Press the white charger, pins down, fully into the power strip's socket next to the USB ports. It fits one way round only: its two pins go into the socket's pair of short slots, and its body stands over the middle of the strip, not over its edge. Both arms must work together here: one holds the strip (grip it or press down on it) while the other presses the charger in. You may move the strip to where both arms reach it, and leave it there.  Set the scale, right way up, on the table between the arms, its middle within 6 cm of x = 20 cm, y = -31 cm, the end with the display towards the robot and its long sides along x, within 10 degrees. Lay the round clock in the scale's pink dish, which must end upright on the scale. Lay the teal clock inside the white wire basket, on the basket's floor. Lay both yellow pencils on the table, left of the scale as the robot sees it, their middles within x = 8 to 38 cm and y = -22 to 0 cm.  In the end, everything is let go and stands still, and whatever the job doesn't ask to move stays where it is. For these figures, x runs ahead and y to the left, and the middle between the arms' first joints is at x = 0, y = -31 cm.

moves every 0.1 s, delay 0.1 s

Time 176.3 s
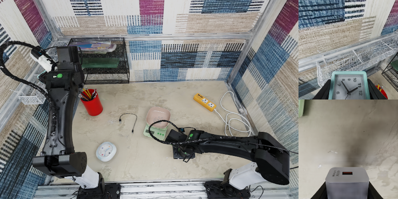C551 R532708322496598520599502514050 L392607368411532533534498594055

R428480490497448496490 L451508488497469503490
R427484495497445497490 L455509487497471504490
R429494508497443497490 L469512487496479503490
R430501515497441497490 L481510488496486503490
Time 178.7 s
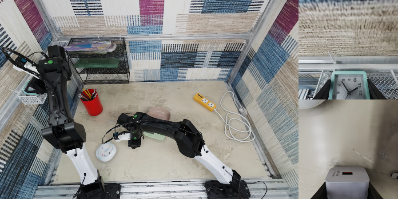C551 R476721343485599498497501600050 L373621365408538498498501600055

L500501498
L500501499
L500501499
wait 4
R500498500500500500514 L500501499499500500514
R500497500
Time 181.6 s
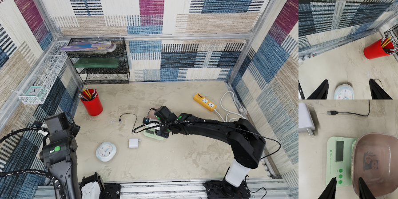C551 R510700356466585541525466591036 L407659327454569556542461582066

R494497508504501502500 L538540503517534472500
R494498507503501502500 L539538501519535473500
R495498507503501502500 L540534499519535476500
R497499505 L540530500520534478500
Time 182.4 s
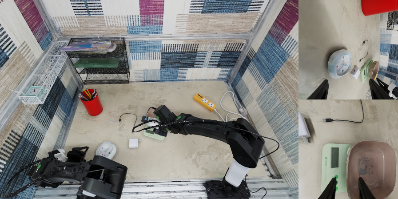C551 R508699359464582545527463589036 L422693317526563573527423557066

L525537497518521490500
L520537505515515498500
L509525507510510509500
L499513506508505509500
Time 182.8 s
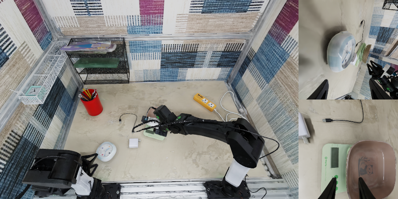C551 R508699359464582545527463589036 L433708316553545572518411542066

L493503505507501507500
L495498505505500503500
L498496505505500500500
L499495504504500499500
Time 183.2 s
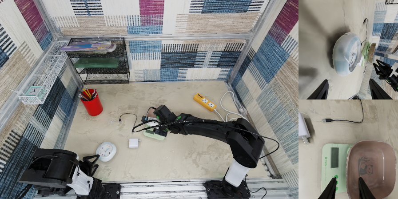C551 R508699359464582545527463589036 L431709316551547572525411539066

L499496504503500499500
L499496502
L499497501
L499498500
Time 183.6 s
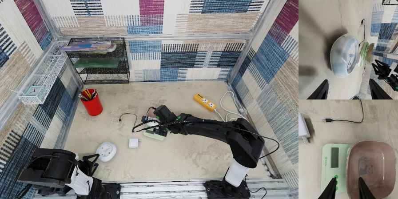C551 R508699359464582545527463589036 L431709317551544574525410537066

hold
hold
hold
hold
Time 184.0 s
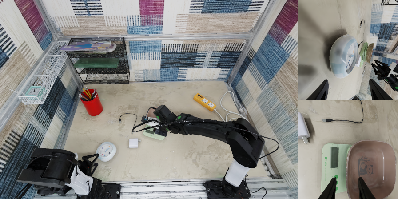C551 R508699359464582545527463589036 L431708317551544574525410536066

hold
hold
R495507505500501500500
R490514510499503500500
R489523514
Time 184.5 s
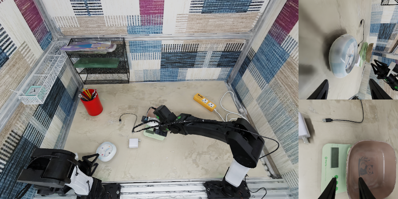C551 R507701359465583544526463589036 L431708317551544574524410536066

R490524518
R491517517502502503500
R492510516503502504500
R493504513503501504500
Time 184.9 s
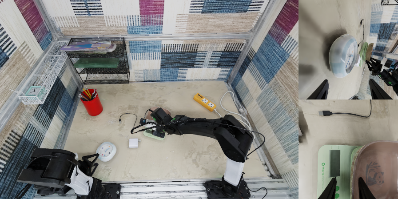C551 R506709362467584543527464589036 L431708317551544574524410536066

R494501509502501503500
R496500506502500502495
R497500504501500501495
R497501504501500501493
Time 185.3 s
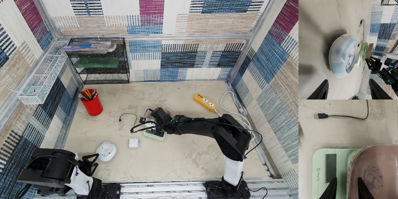C551 R505709363466583545528464589032 L431708317551544574524410536066

R498501504501500501495
R498501503501500501491
R499500503501500501494
R499499502500500500489
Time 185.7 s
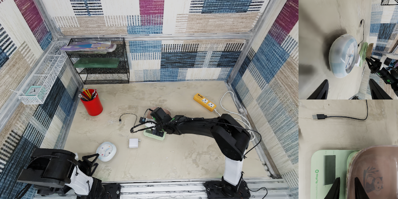C551 R504710364465582545528463589021 L431708317551544574524410536066

R500500501500500500491
R500501500500500500482
R500499500500500500486
hold
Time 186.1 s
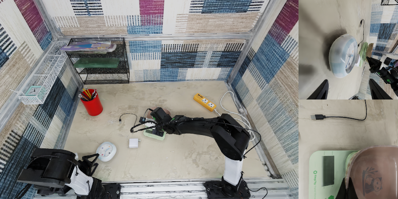C551 R504710365465582546528463588003 L431708317551544574524410536066

hold
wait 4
R500482498 L499509507
R500463498 L497519513500499500500
R506454489 L499521518
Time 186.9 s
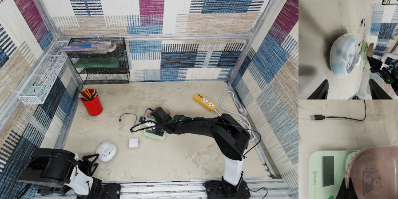C551 R505709365466583545528463589002 L431709317553544573524410537066

R512447481501499501498 L501518520502496501500
R522454465503496503498 L501511521503495502500
R527466452505494505498 L500506521504494502500
R522485436503489503498 L496503516504495504500
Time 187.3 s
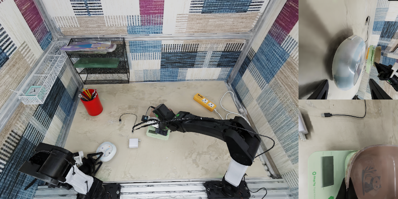C551 R510700358467585542526466590002 L434714322555544571522410539066

R512495431502486502498 L494503510503496504500
R498497432503483504498 L493503506502497504495
R493497433504482505498 L494503504502498504495
R491499445504485506498 L496503503503499505491
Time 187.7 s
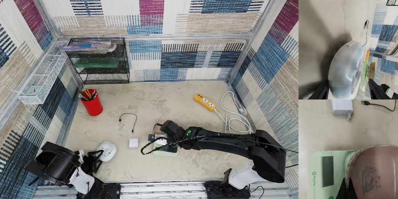C551 R517703333464587533509468594002 L434715324552544573521410539062

R489501458504488507498 L499501502503499504493
R489505480504495508498 L499500502502500503486
R489507495505499509498 L499499502502500502489
R491508500503500508498 L500499502501500500485
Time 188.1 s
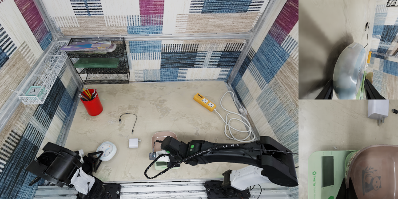C551 R516707319460587528496467594002 L433716325550545574524411538047

R493510500502500506498 L500498501501500499490
R495508499501500503498 L501498501501500499480
R498506498 L501498501501499499480
R500505497 L501498501501499499481
